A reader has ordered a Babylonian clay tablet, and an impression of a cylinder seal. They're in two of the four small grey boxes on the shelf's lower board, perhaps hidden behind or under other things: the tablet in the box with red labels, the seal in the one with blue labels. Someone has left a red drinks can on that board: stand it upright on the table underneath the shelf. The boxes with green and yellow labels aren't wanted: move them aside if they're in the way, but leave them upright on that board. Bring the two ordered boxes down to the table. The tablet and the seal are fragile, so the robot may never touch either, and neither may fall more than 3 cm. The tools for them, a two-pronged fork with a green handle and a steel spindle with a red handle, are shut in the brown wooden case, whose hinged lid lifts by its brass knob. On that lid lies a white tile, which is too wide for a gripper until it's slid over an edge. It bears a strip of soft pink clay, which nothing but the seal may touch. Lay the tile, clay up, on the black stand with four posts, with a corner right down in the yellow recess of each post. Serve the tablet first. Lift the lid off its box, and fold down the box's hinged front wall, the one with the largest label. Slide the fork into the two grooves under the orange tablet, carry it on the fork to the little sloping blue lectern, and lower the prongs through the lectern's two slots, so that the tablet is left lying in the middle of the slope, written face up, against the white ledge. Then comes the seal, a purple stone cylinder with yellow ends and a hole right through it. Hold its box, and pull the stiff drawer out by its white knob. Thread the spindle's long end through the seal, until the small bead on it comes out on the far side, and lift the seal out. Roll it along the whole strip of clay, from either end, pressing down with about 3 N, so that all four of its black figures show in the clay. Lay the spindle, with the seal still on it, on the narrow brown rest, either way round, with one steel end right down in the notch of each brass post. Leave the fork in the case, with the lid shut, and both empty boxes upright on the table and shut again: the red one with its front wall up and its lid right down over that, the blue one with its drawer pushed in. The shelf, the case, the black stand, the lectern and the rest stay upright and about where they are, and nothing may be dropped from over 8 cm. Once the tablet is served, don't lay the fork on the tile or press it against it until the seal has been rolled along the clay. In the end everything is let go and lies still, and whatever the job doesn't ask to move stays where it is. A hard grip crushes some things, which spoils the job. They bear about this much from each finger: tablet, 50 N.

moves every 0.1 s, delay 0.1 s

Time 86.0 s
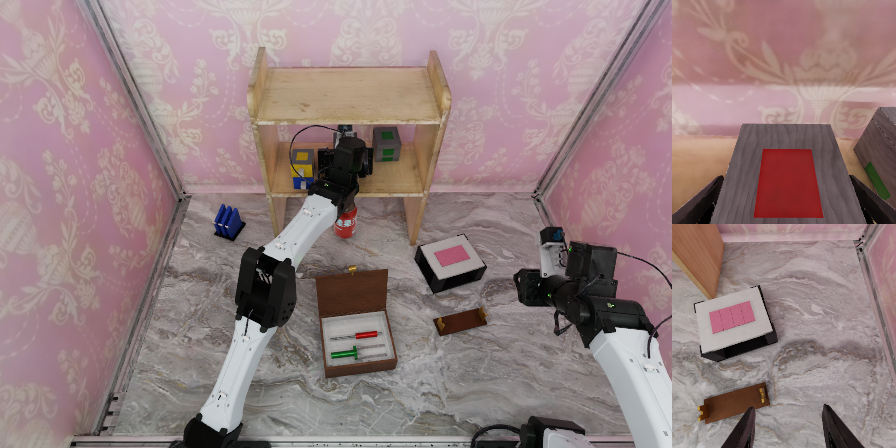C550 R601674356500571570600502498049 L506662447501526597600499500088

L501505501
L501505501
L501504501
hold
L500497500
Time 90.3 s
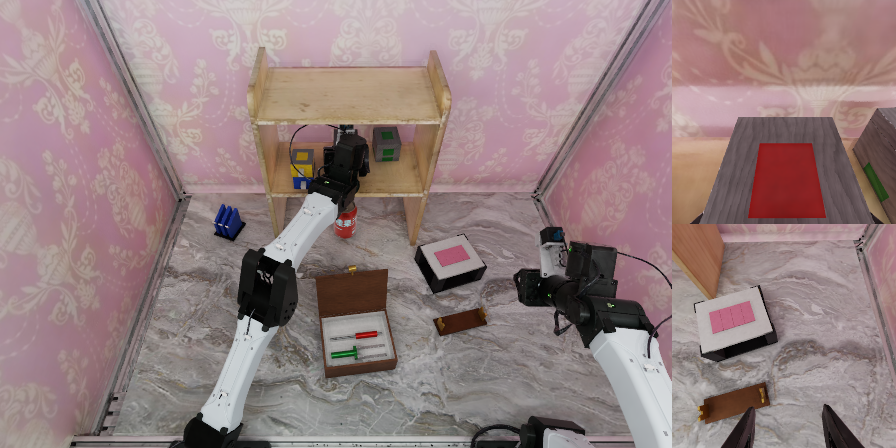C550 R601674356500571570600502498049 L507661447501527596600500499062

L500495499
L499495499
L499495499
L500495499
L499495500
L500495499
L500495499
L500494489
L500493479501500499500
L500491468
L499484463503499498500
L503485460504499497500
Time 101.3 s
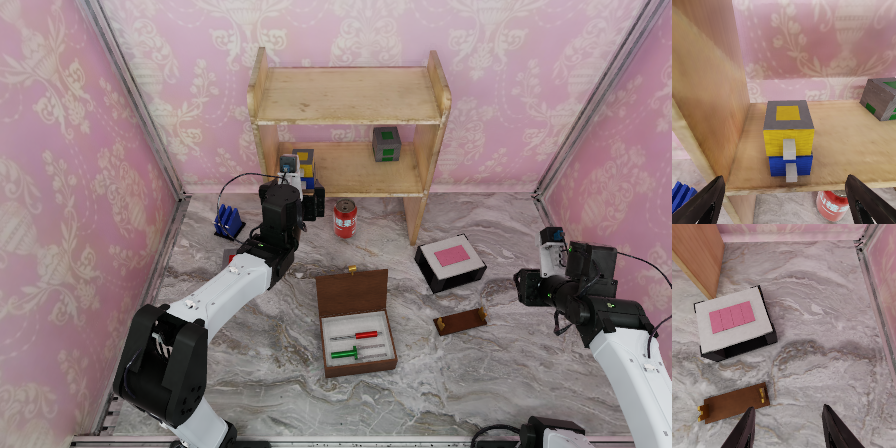C550 R601674356500571570600502498049 L479650405505517598600501495088

L502497502
L502497502
L502498502
L501499502
hold
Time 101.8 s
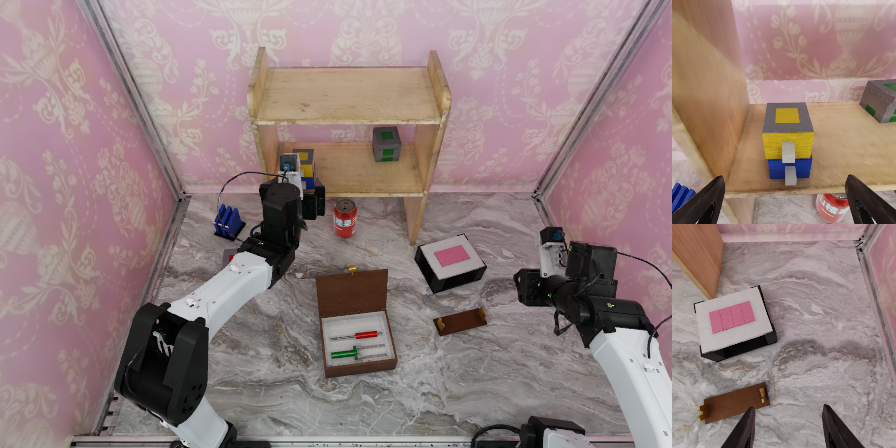C550 R601674356500571570600502498049 L479650406505516599600500495088

hold
hold
hold
hold
hold
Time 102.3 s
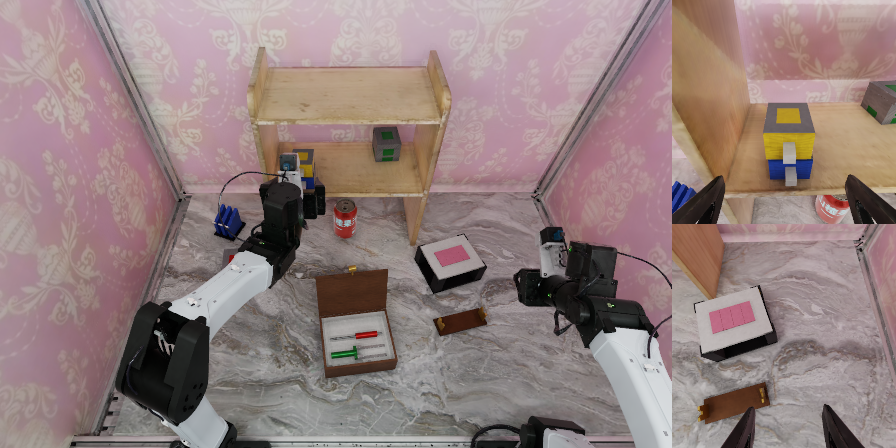C550 R601674356500571570600502498049 L479650406504517599600500496088

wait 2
L501501506
L502503513501501499500
L503505520
L502507524502500499500
L502504525502500499500
L499501525
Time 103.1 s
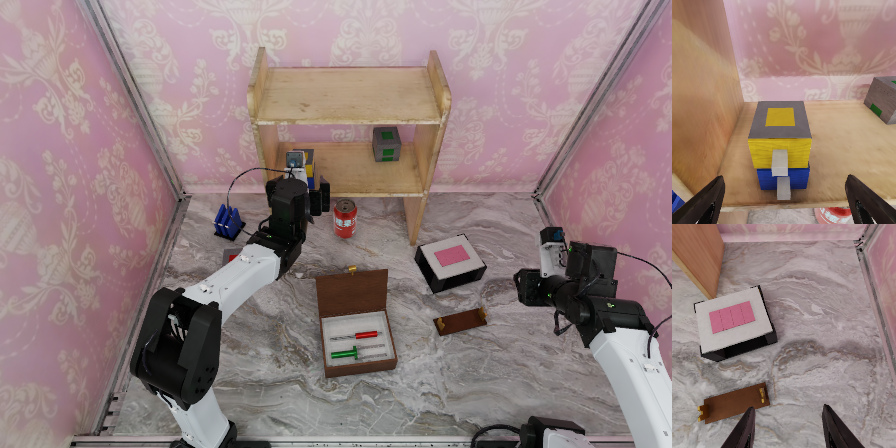C550 R601674356500571570600502498049 L481654413504519598600501496088

L497496518503501499500
L497495516503501499500
L498495515
L499495516
L498498513
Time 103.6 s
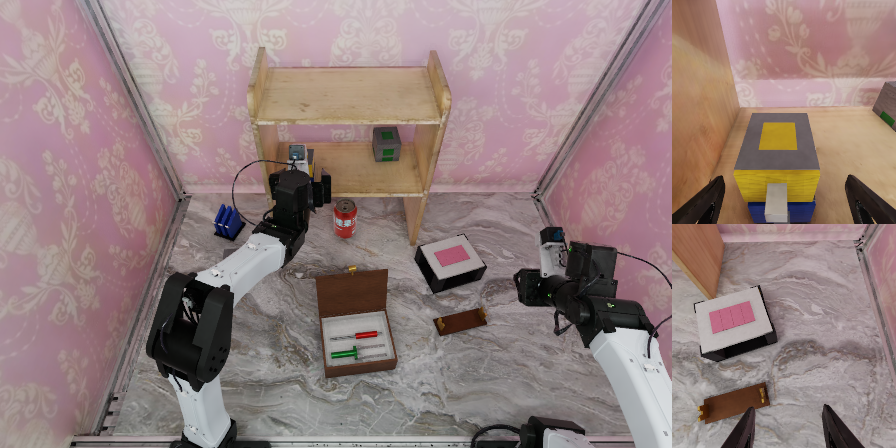C550 R601674356500571570600502498049 L482655419504518598600500496088

L497499511
L497499511
L498498511
L498499511
L497499509
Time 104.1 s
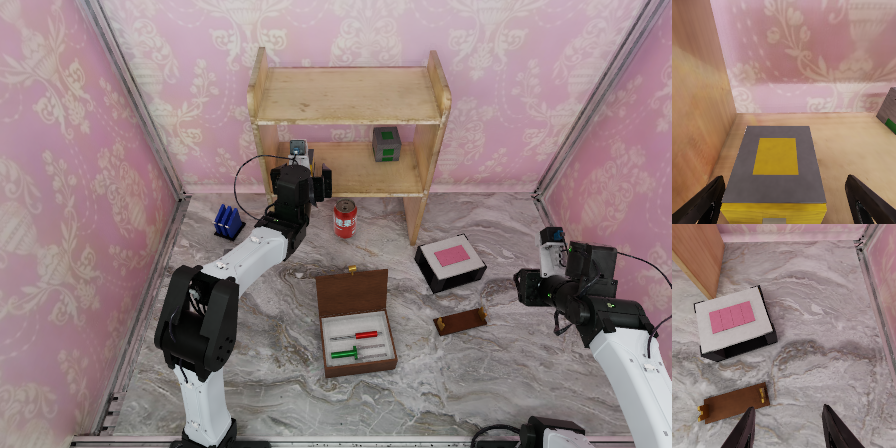C550 R601674356500571570600502498049 L482655423504517598600499496088

L497499506
L496500504
L497500502
L497500502
L497500502
L497501502
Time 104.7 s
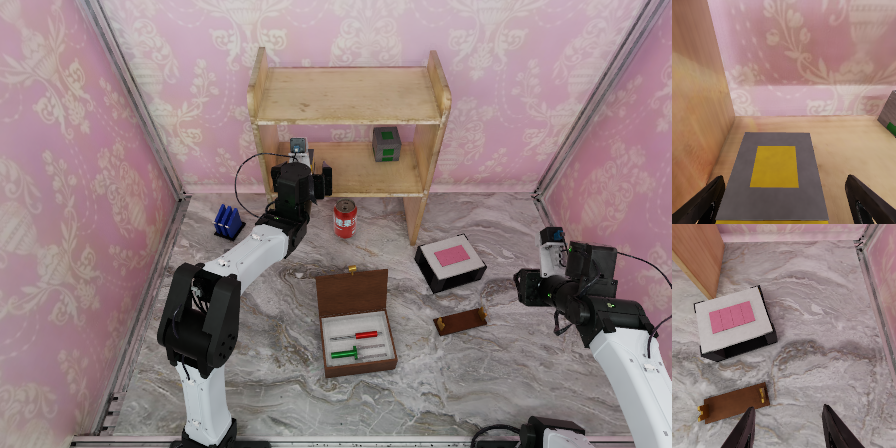C550 R601674356500571570600502498049 L482654424504516599600499496088

L497500502
L498500502
hold
hold
hold
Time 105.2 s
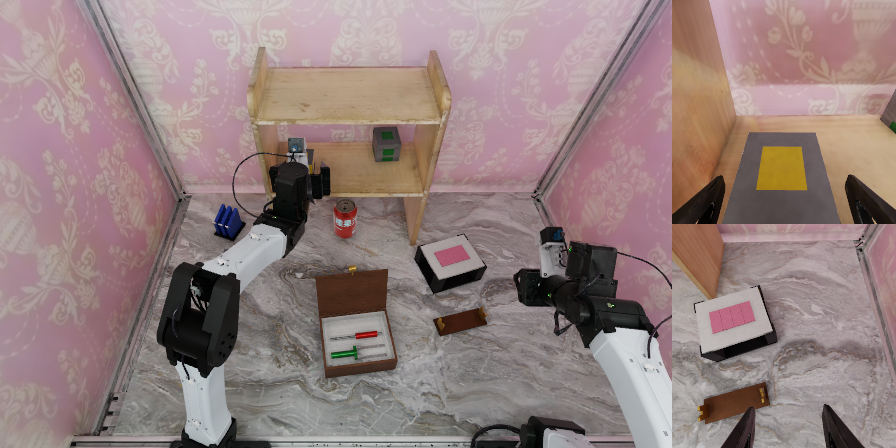C550 R601674356500571570600502498049 L481655425505517598600499495088

hold
hold
L500499500500500500460
L500499500500500500460
L500499500500500500477
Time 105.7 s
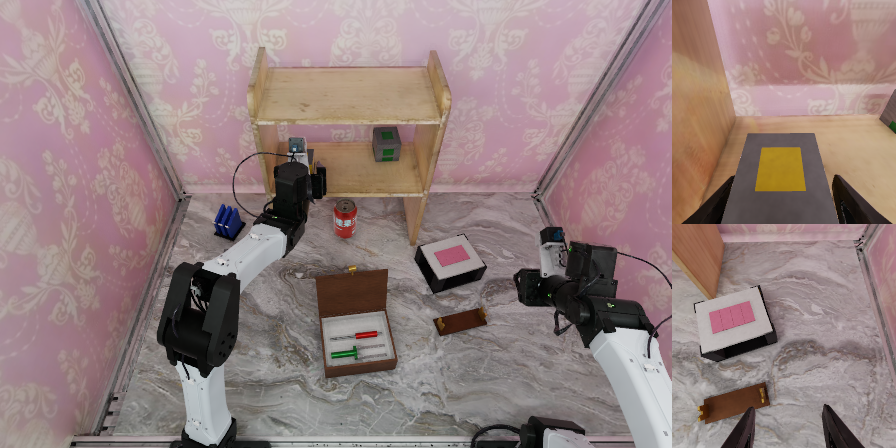C550 R601674356500571570600502498049 L481655425505517599600499495051

L500500500500500500495
L500500500500500500495
L500500500500500500495
L500500500500500500505
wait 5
L500497499
L500494499
L500491499
L500487499
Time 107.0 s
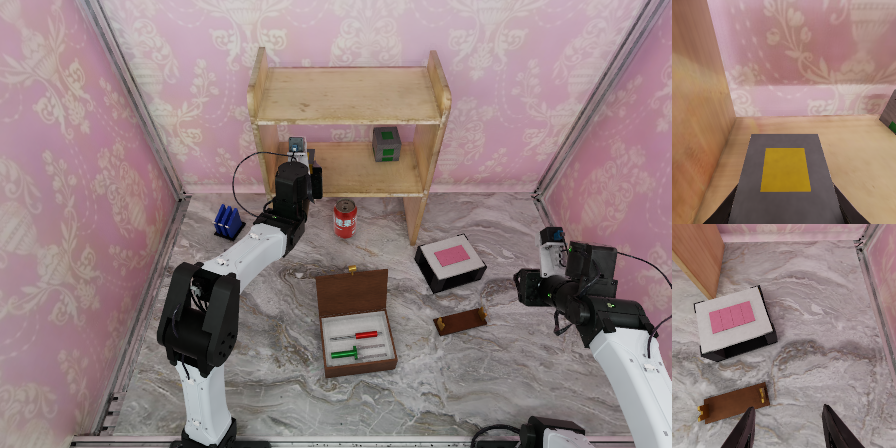C550 R601674356500571570600502498049 L481654425505517598600500495051

L500489499
L500492499
L499495498
L499495498
L499495498
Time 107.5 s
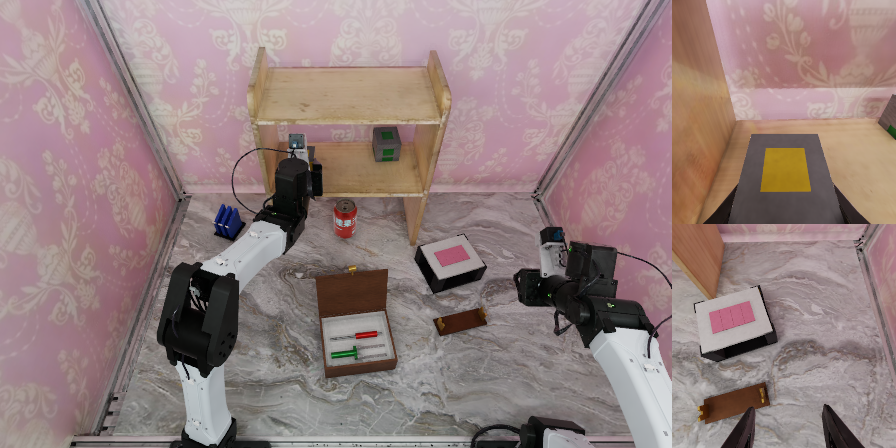C550 R601674356500571570600502498049 L481653425505517598600500495051

L499494498
L499494498
L500493498
L499493498
L500493498
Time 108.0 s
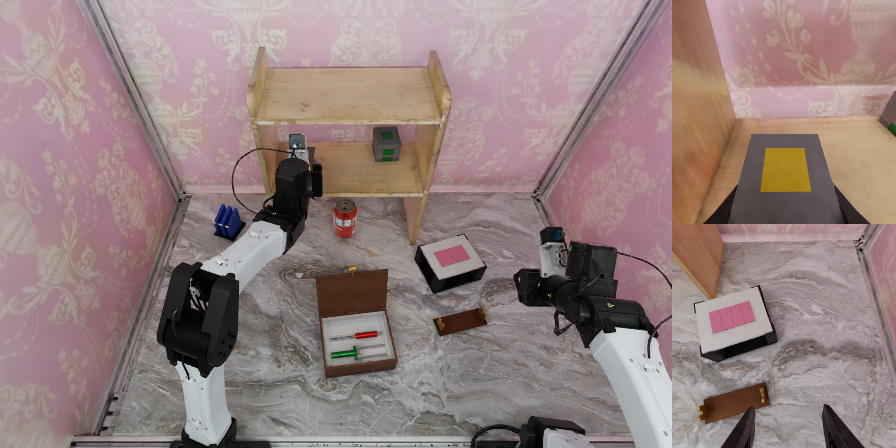C550 R601674356500571570600502498049 L481653425505518598600500495051

L500493499
L500493499
L499493499
L500495498
L500496498
L499496498
L500497499
hold
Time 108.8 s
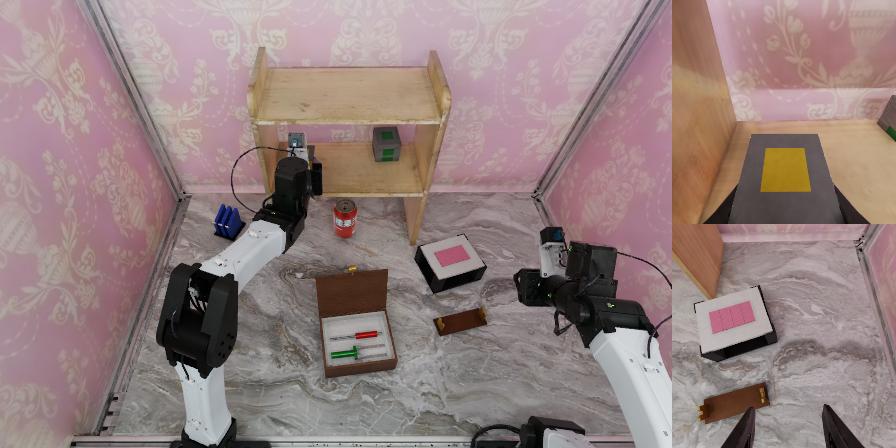C550 R601674356500571570600502498049 L481652425505517598600500495051

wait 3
L508502500
L516502500
L524503501
L532504501
L535510503
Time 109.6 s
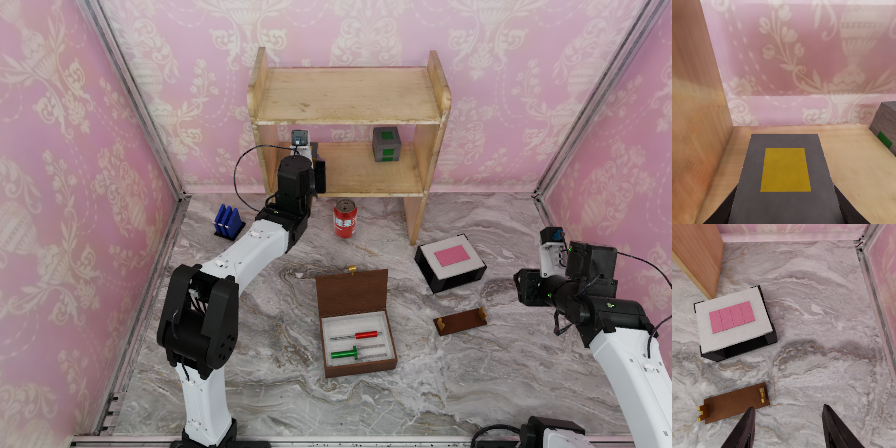C550 R601674356500571570600502498049 L485648424506514599600499494051

L534521505496498500500
L531530508494497501500
L531531508494497501500
L527535510493497501500
L522539512492497501500
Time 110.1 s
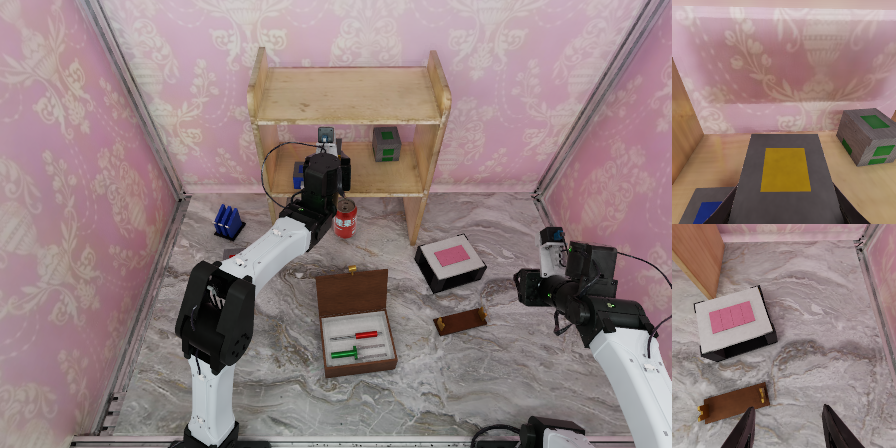C550 R601674356500571570600502498049 L498646424507513599600499493051

L514538512492497501500
L508541512491498501500
L506540510491498501500
L506539510492498501500
L506538510493499501500
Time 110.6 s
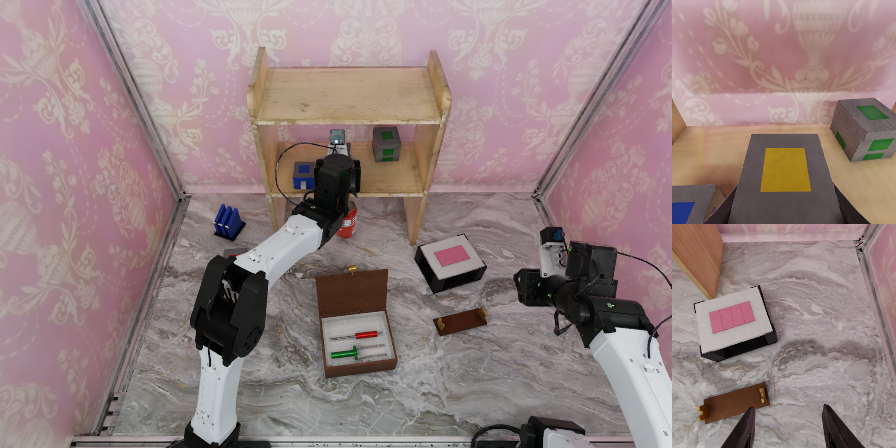C550 R601674356500571570600502498049 L503652427506517598600499494051

L505536509493499501500
L504534507494499501500
L504533506495499501500
L503533506495499500500
L503535506495499500500
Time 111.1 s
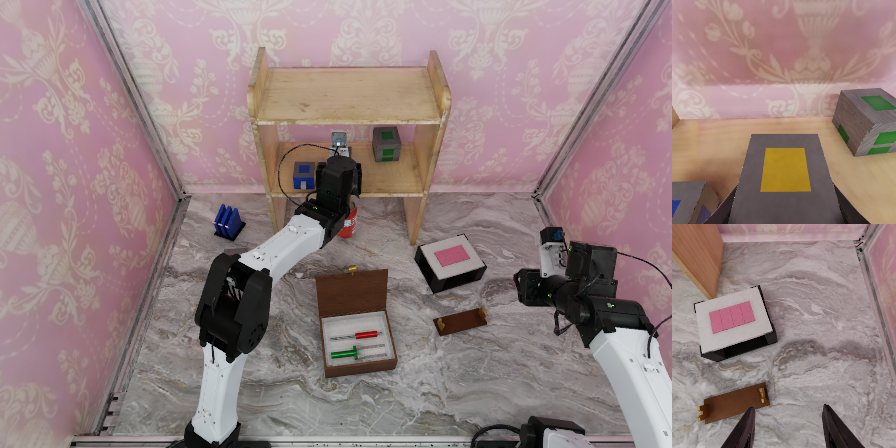C550 R601674356500571570600502498049 L503655428506520598600499494051

L503536506495499500500
L504534505496499501500
L504532505496499501500
L503531505496499501500
L503531505496499501500
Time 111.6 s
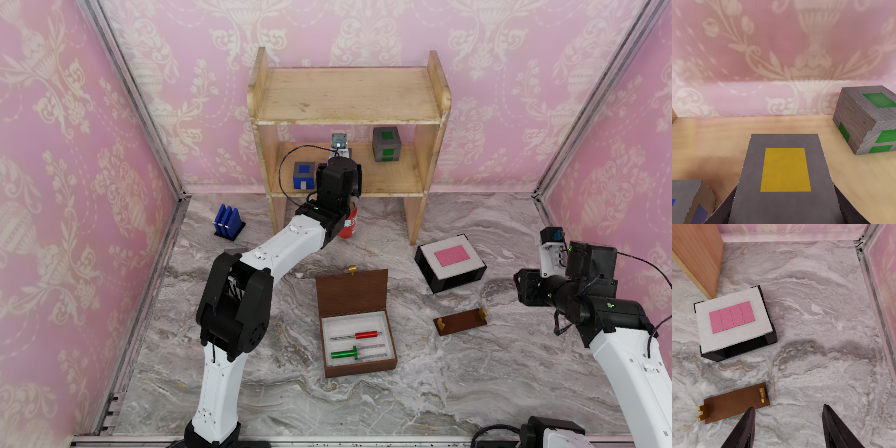C550 R601674356500571570600502498049 L503656428506520598600499494051

L503531505496499501500
L502528503496499501500
L501520501497499500500
L500507500
hold
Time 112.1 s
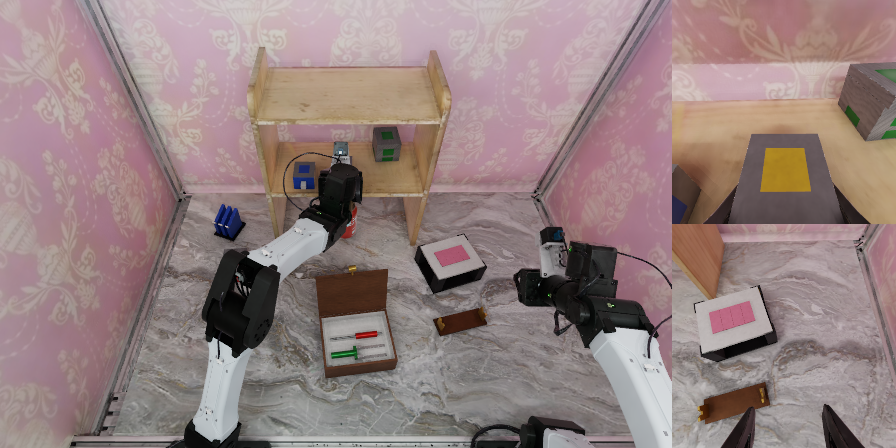C550 R601674356500571570600502498049 L504664429505523597600500495051

hold
L500501499500500500535
L501501499500500500535
L501502499499500501520
L501502499
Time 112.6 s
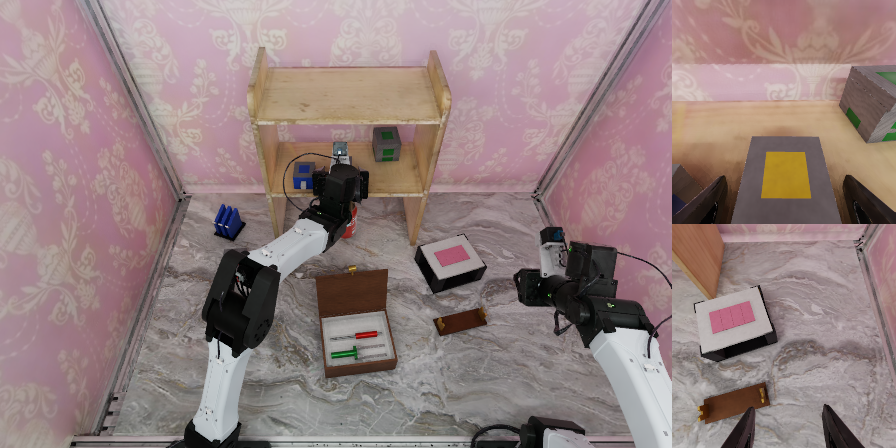C550 R601674356500571570600502498049 L504664429505523597600499496085

L501502499
L500502500
L499501492
L499500483
L499498474
L498497468
L497493465
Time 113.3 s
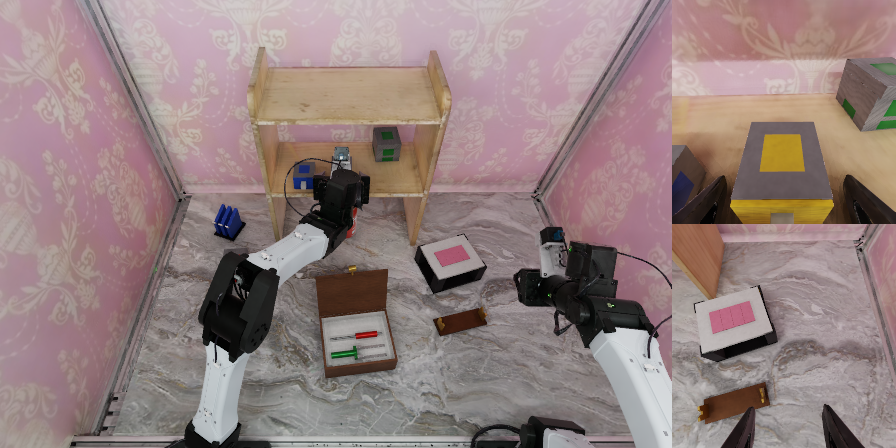C550 R601674356500571570600502498049 L504665424505524597600501495085

L495490464
L490487462
L485483461500499498500
L477480462500498498500
L471477463500498498500
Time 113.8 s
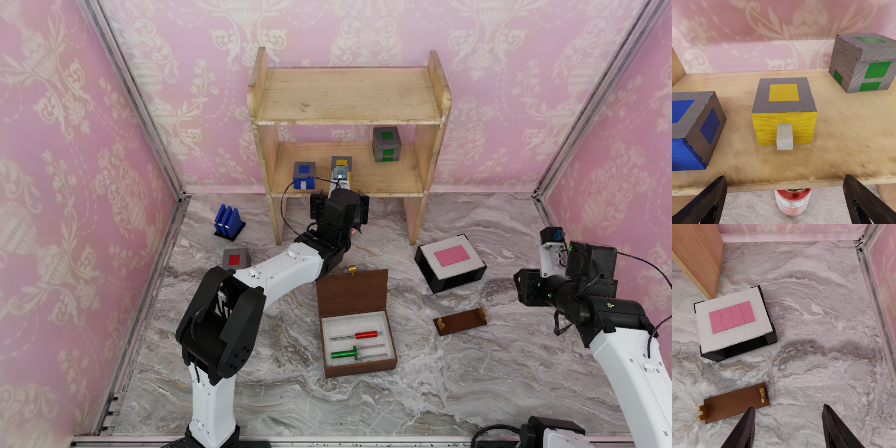C550 R601674356500571570600502498049 L501666409505528596600502495085

L474477470500498498500
L469478475499498498500
L464482479498498499500
L461487480496498499500
L463488492496499499500
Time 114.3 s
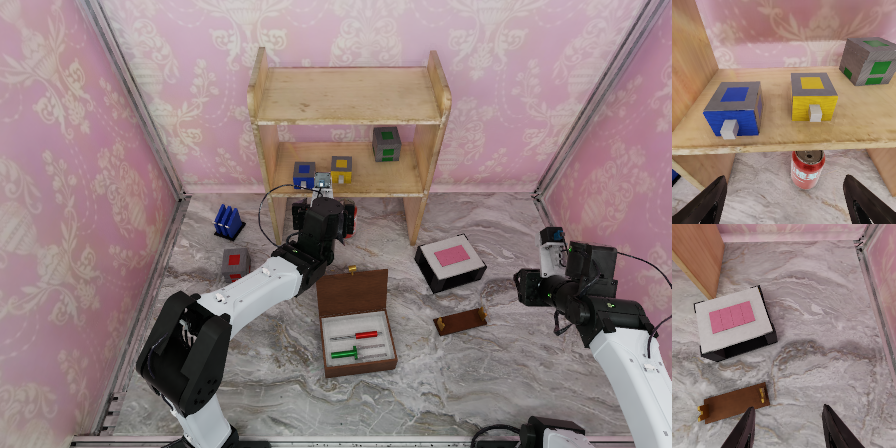C550 R601674356500571570600502498049 L490661399502530595600502497085

L471489502497500499500
L479493507497501499500
L485492507498502499500
L491488506
L496487508
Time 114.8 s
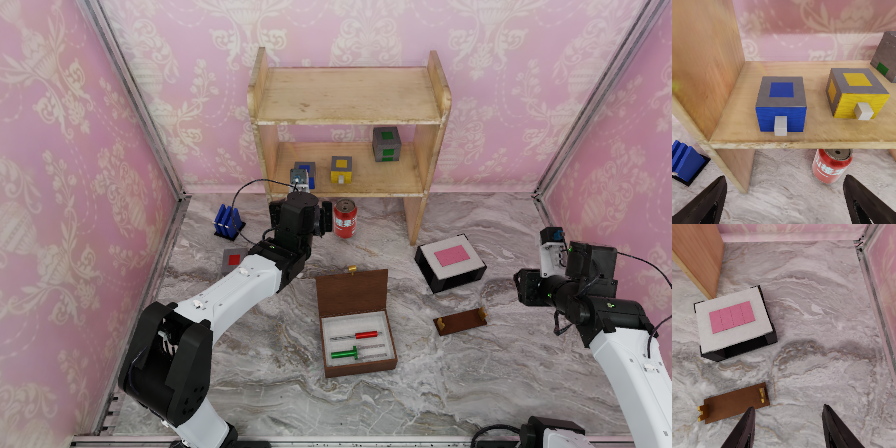C550 R601674356500571570600502498049 L481661401500534594600500499085

L499488509
L501489511
L501492511
L500493511
L499493510
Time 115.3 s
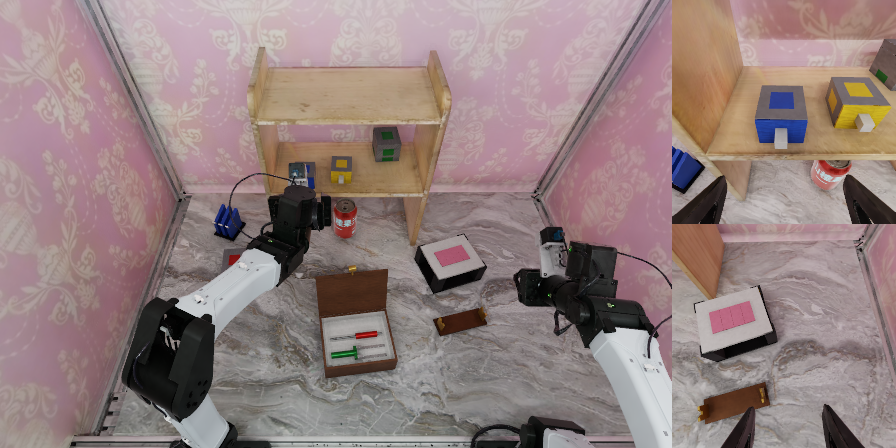C550 R601674356500571570600502498049 L482660404502534594600499498085

L498492507
L498491505
L498491503
L499491503
L498491503
L498491503
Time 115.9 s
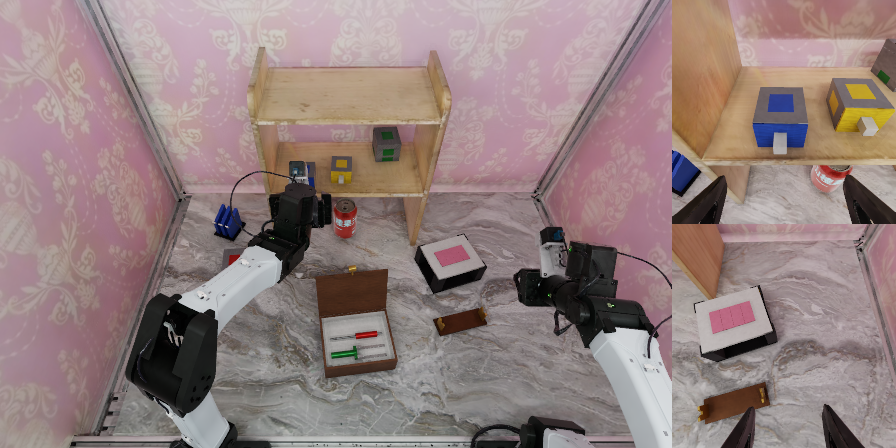C550 R601674356500571570600502498049 L482661405502534594600499498085

L498493503
L499496501
hold
hold
hold
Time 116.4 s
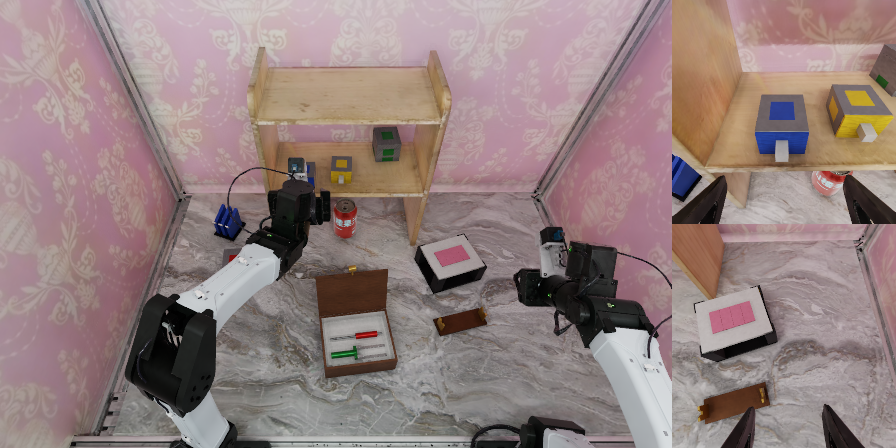C550 R601674356500571570600502498049 L481659406503533594600500497085

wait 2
L500499508
L499501515501500499500
L499504523
L499510525
L500511527
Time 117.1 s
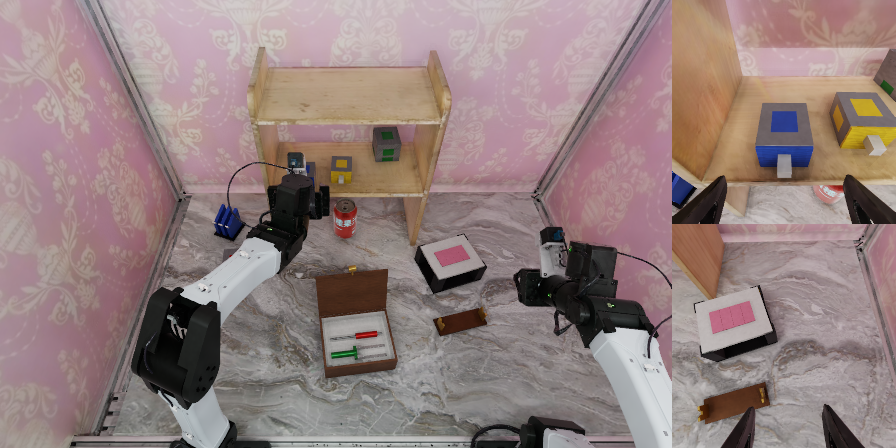C550 R601674356500571570600502498049 L480660411502534594600500498085

L501508526
L502503519
L502500517
L503498515
L502497517502501500500
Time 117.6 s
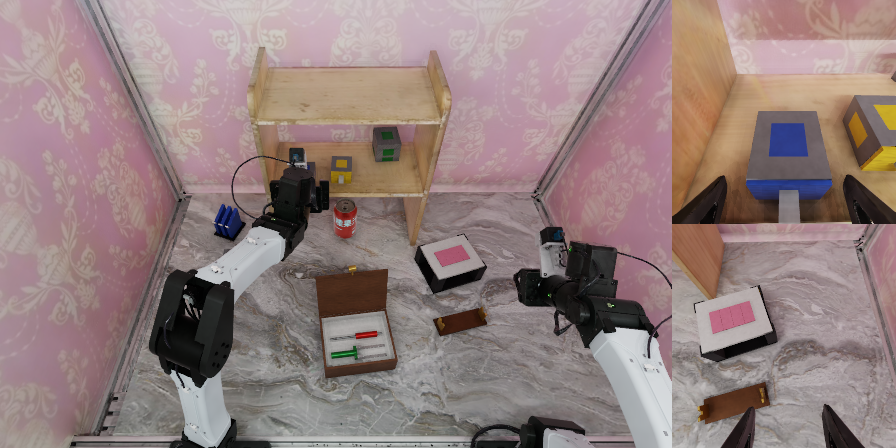C550 R601674356500571570600502498049 L480663418502535594600500498085

L501500514
L501502512
L501504510
L502505511
L501506510
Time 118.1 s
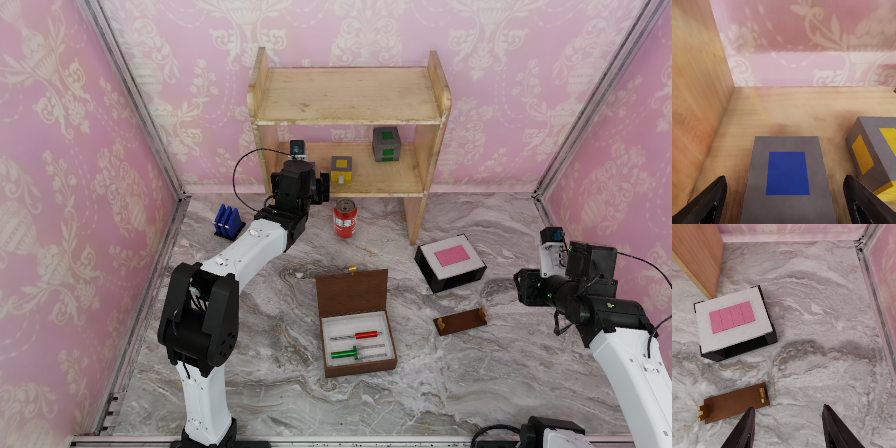C550 R601674356500571570600502498049 L481661424502532595600500498085

L500506509
L500507505
L500506503
L501506501
L501506501
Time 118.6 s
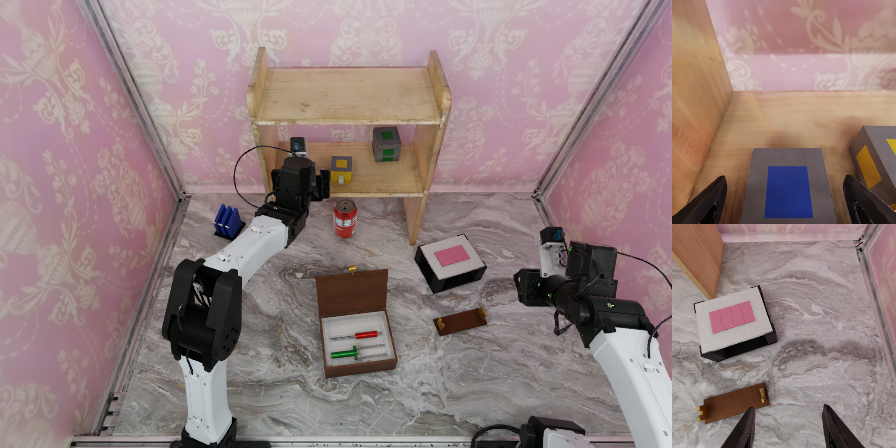C550 R601674356500571570600502498049 L481662426502532595600500498085

L501506501
L501506502
L501505501
L500504501
hold
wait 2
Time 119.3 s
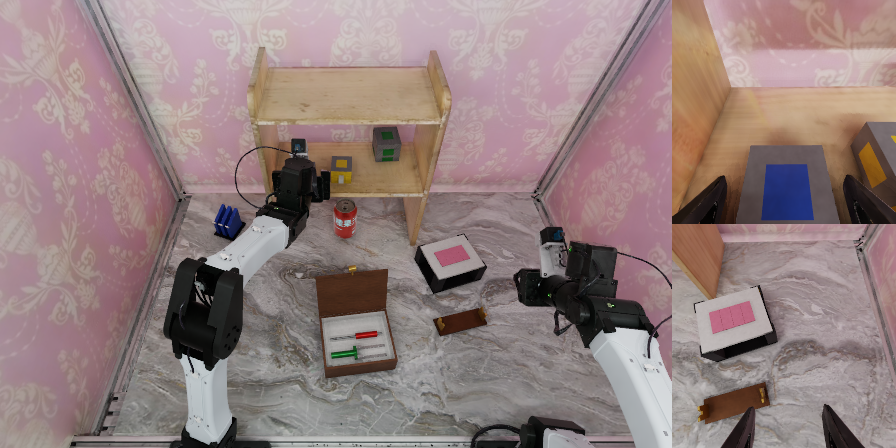C550 R601674356500571570600502498049 L481663426503533594600500497085

L500500500500500500460
L500500500500500500460
L500500500500500500480
L500500500500500500495
L500500500500500500495
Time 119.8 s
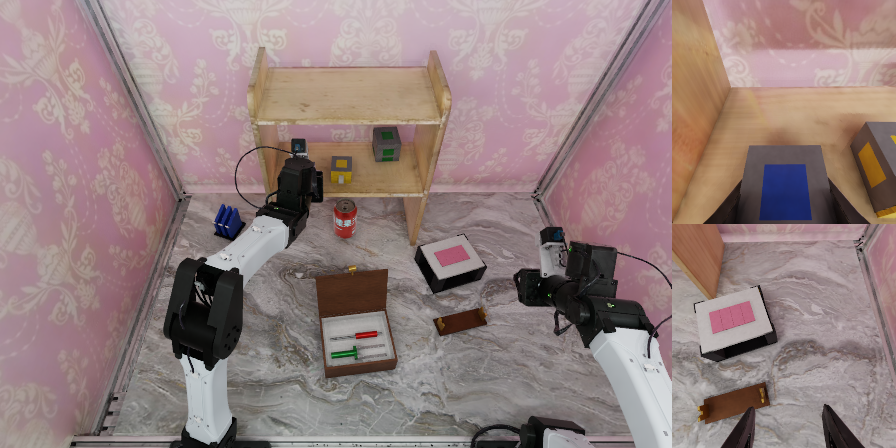C550 R601674356500571570600502498049 L481663426503533594600500497051

L500500500500500500495
L500500500500500500505
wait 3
L500497500
L500494500
L500491500
L500487500
L500488500
L500488500
L500489501
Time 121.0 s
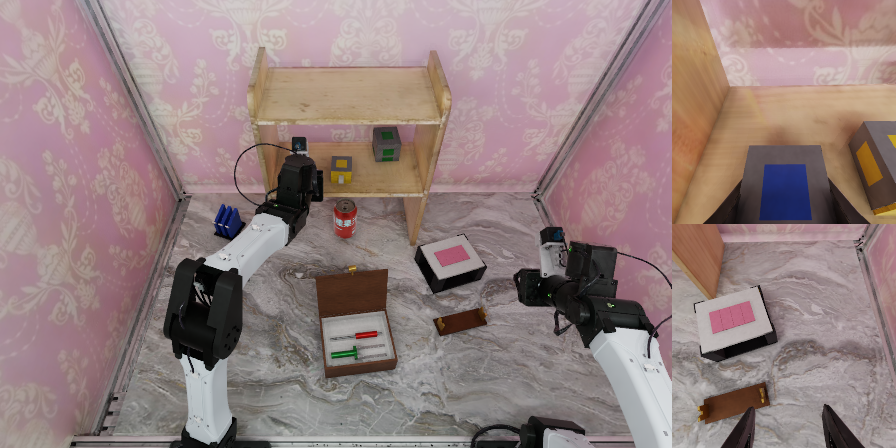C550 R601674356500571570600502498049 L481663426503536593600501497051

L500488501503500499500
L500488501503500499500
L500488501503499499500
L500488501503499499500
L500490501503499499500
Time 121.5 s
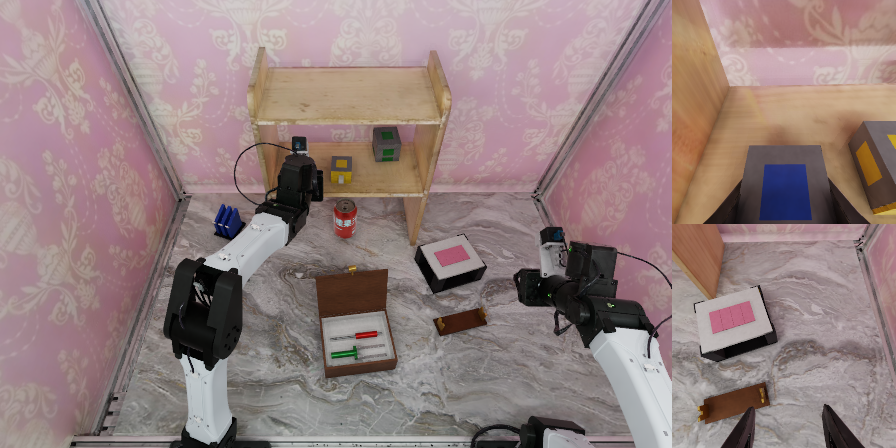C550 R601674356500571570600502498049 L481662426503535594600500496051

L499493500
L499495500
L499495500
L499495500
L500495500
L500496500
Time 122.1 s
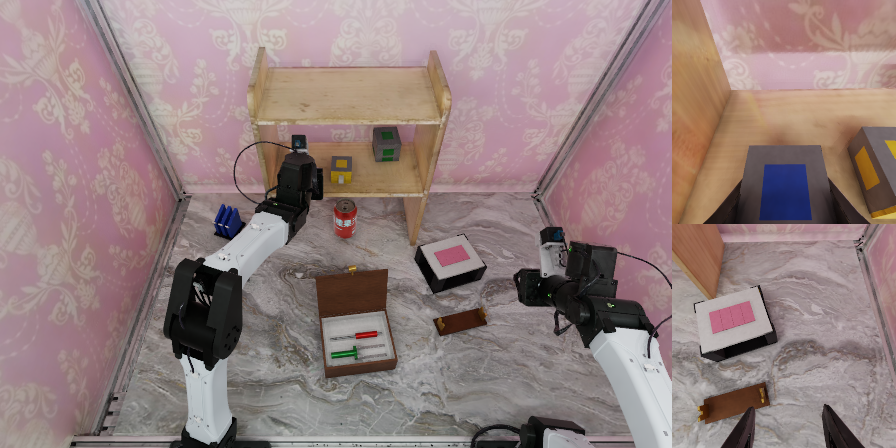C550 R601674356500571570600502498049 L481661426503535594600500497051

L500496500
L501496499
L501497499
L500498499
hold
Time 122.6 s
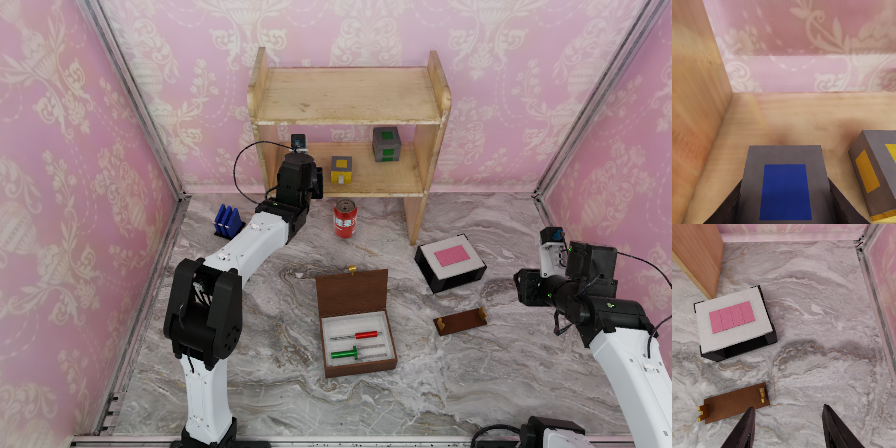C550 R601674356500571570600502498049 L481661426502534594600500498051

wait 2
L500498489
L500496478501501499500
L499496468
L500493464
L503492463503500498500
L502495463
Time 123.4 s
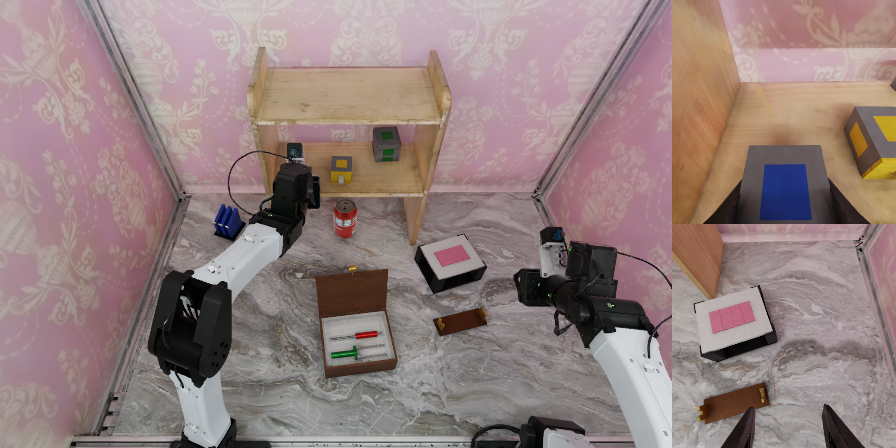C550 R601674356500571570600502498049 L480659416503533594600500497051

L501500460
L499503458499499500500
L507504468499506500500
L514504480499513500500
L518521494499516501500
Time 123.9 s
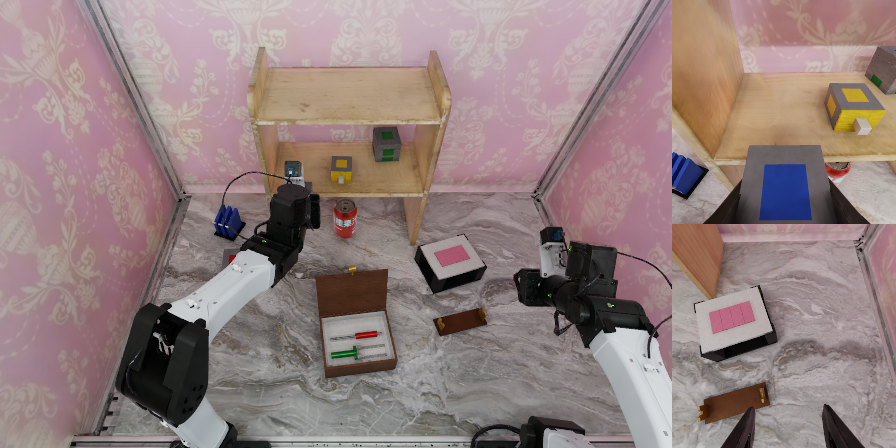C550 R601674356500571570600502498049 L481657402506531595600499494051

L521539499499517502500
L520552501498516502500
L517557504498514502500
L512545505499511502500
L511544504499510502500
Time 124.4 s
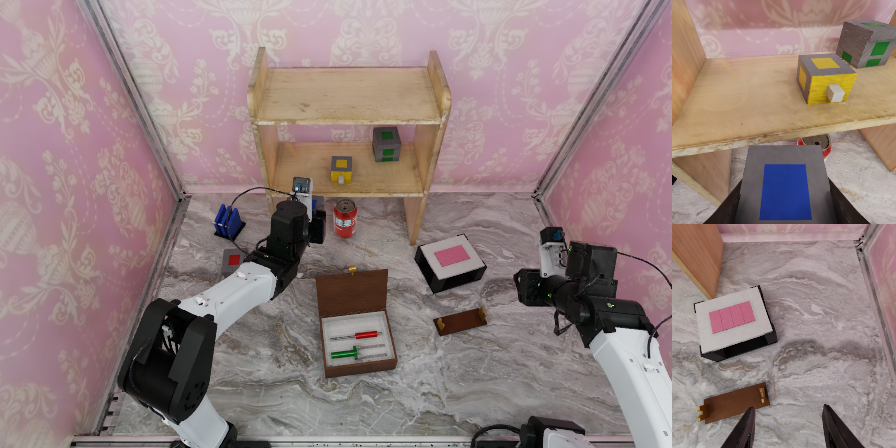C550 R601674356500571570600502498049 L486669401520532593598499479051

L511542504501510501500
L510537504500508501500
L508546502499507502500
L508549501499507502500
L506542501499506501500
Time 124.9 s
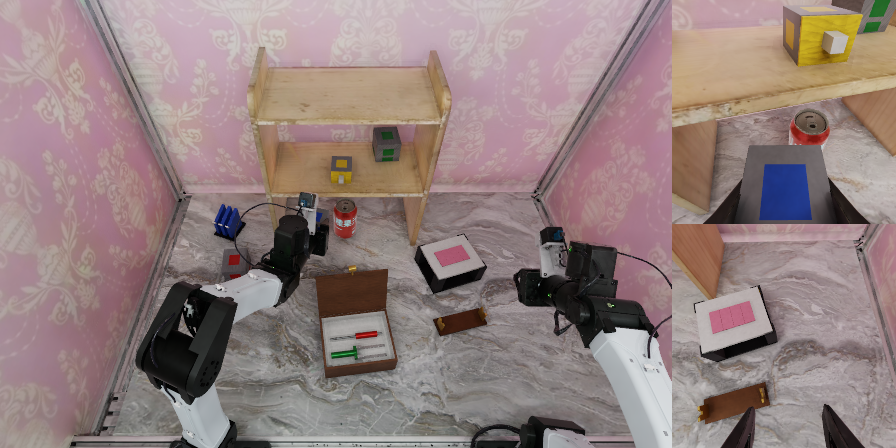C550 R601674356500571570600502498049 L489682402528530591596499471051

L505547500499506501500
L504548500499505501500
L503538500500504501500
L502544499498504502500
L502543498499504502500
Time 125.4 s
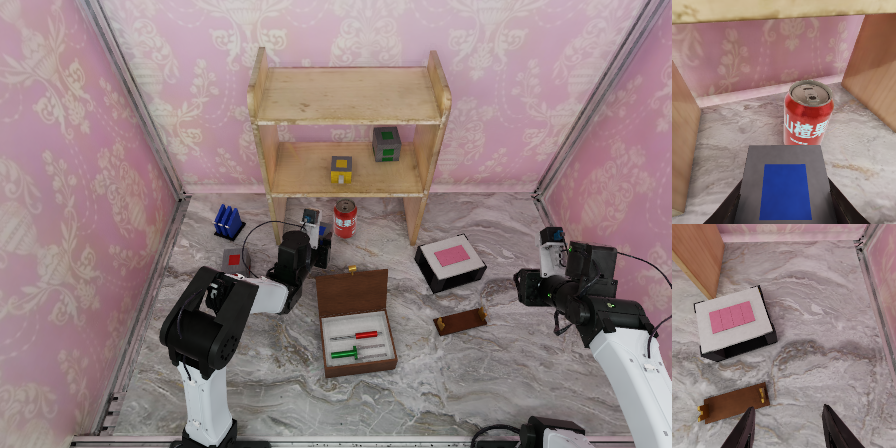C550 R601674356500571570600502498049 L491696403531531590595499468051

L502538498499504501500
L500541496497503502500
L500536496498503502500
L500534496498503502500
L500535495497503502500
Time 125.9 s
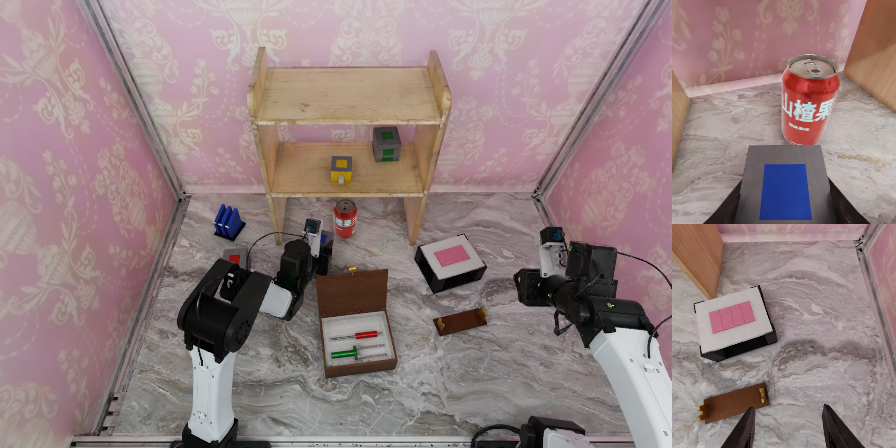C550 R601674356500571570600502498049 L491705404532530590594499467051

L499533494496502502500
L499528494497502502500
L499526494497502502500
L498527494496502502500
L498529494496502503500
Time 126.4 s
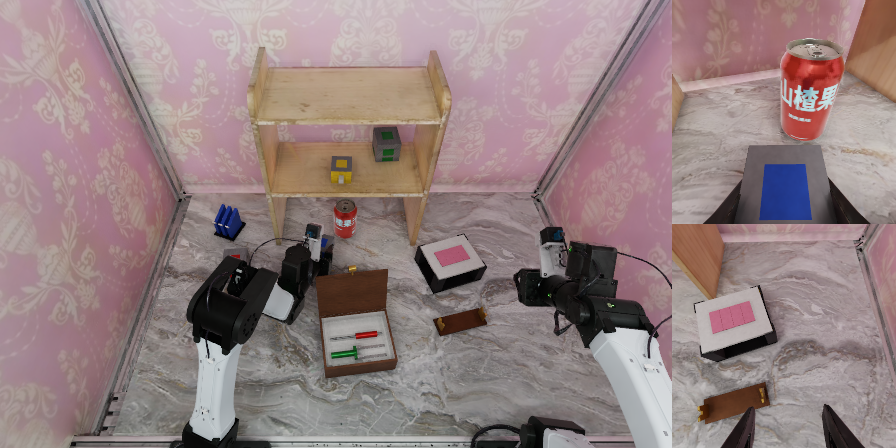C550 R601674356500571570600502498049 L491708404533529590594499466051

L498531493496502503500
L498531493496502503500
L498527493496502502500
L498524493496502502500
L498521493496502502500
